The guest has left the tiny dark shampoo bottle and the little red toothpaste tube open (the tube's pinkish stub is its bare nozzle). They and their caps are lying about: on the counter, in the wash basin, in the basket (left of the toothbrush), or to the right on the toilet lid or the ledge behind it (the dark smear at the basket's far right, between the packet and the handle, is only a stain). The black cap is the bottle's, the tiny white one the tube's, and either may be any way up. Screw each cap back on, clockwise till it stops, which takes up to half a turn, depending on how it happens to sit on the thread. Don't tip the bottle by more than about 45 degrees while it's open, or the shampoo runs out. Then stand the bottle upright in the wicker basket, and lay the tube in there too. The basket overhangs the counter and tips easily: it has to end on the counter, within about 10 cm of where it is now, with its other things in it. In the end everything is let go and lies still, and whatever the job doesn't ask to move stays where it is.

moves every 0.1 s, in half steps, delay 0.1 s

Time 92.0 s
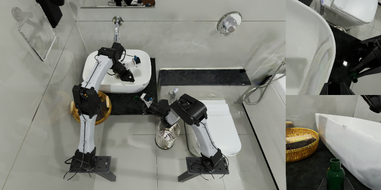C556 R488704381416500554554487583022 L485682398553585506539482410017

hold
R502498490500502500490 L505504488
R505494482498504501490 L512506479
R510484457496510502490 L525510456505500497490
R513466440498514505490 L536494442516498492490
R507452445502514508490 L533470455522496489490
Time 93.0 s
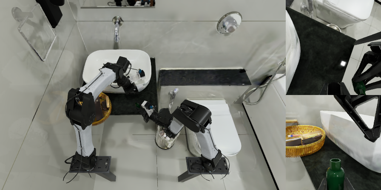C556 R491701362421505561561491579022 L492697379553584505538482409017

R521446443499526512490 L539526498530492483490
R525450443499526512490 L535526503531492482490
R525458447496526511490 L540526509533492481490
R526466454495526509490 L548526516537492480490
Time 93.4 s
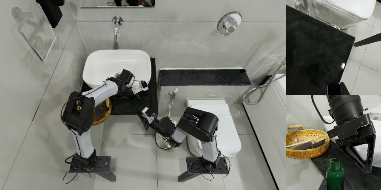C556 R492695352425503566566493575022 L495708374555583510539485409017

R527472460495526507490 L552520519537494480490
R524480472494522505490 L551516526535494481490
R522490487495518503490 L546508535531492480490
R518498496496516502490 L541508538527492482490
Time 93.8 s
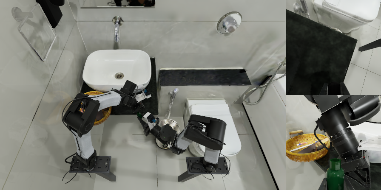C556 R495691345431502573573496569022 L502717373560577521539494408017

R515500495496512502490 L533516531521494488490
R510500493498508501490 L522512522515494490490
R507498496 L517508521512496492490
R506496499 L512506521510496493490
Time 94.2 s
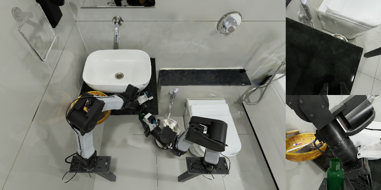C556 R496692344434502575575496566022 L504721374562575525539498408017

R504494498 L511508517508496494490
R504494498 L508512512506496495490
R504494498 L507512510504496496490
R504496498 L508510512505498497490
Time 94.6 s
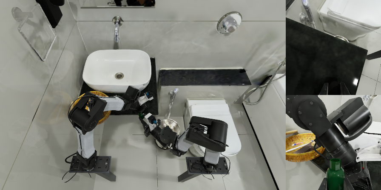C556 R496691344435502576575496566022 L505723374563574526540498408017

L506508513505498497490
L505506511505498497490
L504502509505498497490
L504498509504498496490
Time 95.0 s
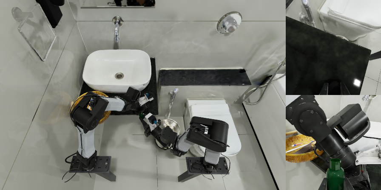C556 R496691344435502576576497565022 L505725375563573527540499408017

L504496509
L504496509
L504498507
L503498505
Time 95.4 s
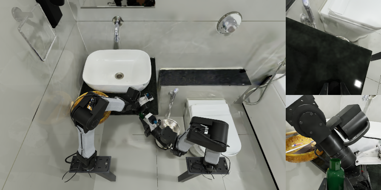C556 R496691344435502576576497565022 L506725376563572528540500409017

L502498504
hold
hold
hold
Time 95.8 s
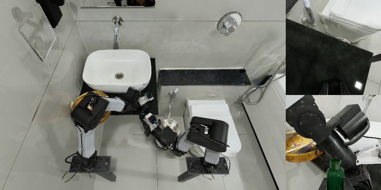C556 R496691344435502576576497565022 L506725376564572528541500409017

L500502500500500500514
hold
hold
L499500498499500503491
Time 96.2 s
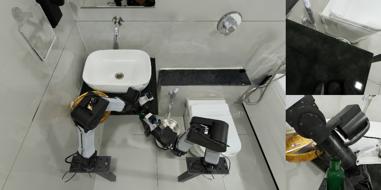C556 R496691344435502576576497565022 L506725376564571529541500409029

L499500498499500503493
L499500498499500503494
hold
hold
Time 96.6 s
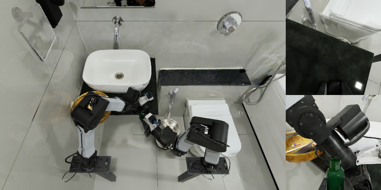C556 R496691344435502576576497565022 L506725376563572529541500409021

hold
hold
L501496502
L500488504502500499523
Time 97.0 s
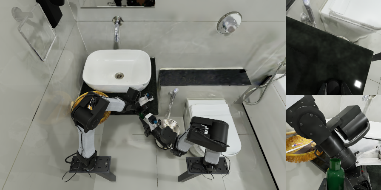C556 R496691344435502576576497565022 L506726375563573528541499409021

L498480505504500498523
L499474507499488507513
L499468507495474516500
L498470505489464523500
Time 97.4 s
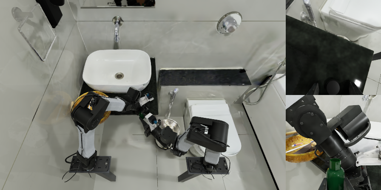C556 R496691344435502576576497565022 L506726375559576528544499410043

L496472506487456524500
L488478508485452523500
L481484507483450524500
L480490505479450526500
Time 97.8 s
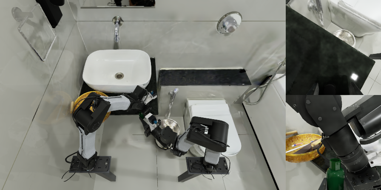C556 R496691344435502576576497565022 L507723376544584533560500420043

L479496503477450527500
L479508499473450527500
L474520493469450528500
L470524488467450528500
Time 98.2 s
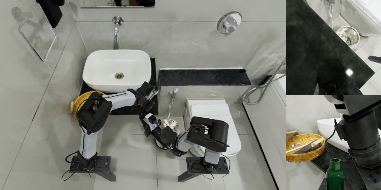C556 R496691344435502576576497565022 L509720378529590532575499434043

L470520488466450526500
L471516486465450524500
L472514485465450524500
L473514482464452522500
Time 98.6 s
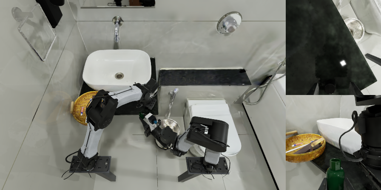C556 R496691344435502576576497565022 L508721378515596523588498453043

L471514478463452520500
L470514475461452519500
L469512473458452519500
L472518474467466514500
